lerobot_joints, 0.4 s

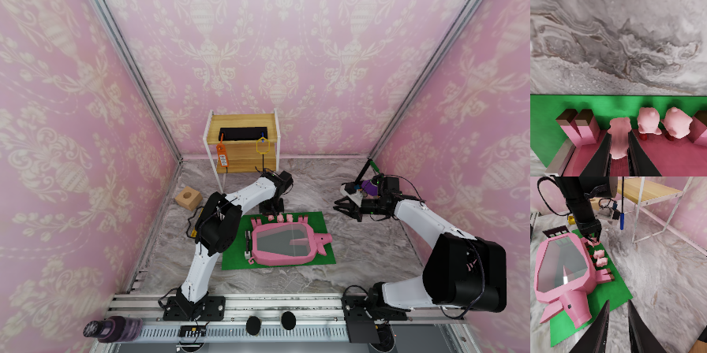R joints -10 87 54 -36 -55 -64, 325 -226 154, 35 77 -54, 90 -43 -2, 25. L joints -38 127 103 -65 -2 -42, 340 41 53, 4 2 -100, 5 -100 -2, 18. Camera -51 64 797, 63 0 -77, 0 -100 0
{"right_j1.pos": -9.9, "right_j2.pos": 86.8, "right_j3.pos": 54.1, "right_j4.pos": -36.2, "right_j5.pos": -55.2, "right_j6.pos": -63.7, "right_grip.pos": 27, "left_j1.pos": -38.4, "left_j2.pos": 127.1, "left_j3.pos": 103.0, "left_j4.pos": -65.0, "left_j5.pos": -2.1, "left_j6.pos": -41.5, "left_grip.pos": 19}

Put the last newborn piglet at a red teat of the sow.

{"right_j1.pos": -9.9, "right_j2.pos": 86.8, "right_j3.pos": 54.1, "right_j4.pos": -36.2, "right_j5.pos": -55.2, "right_j6.pos": -63.7, "right_grip.pos": 27, "left_j1.pos": -38.5, "left_j2.pos": 127.0, "left_j3.pos": 101.1, "left_j4.pos": -62.8, "left_j5.pos": -2.0, "left_j6.pos": -41.5, "left_grip.pos": 17}
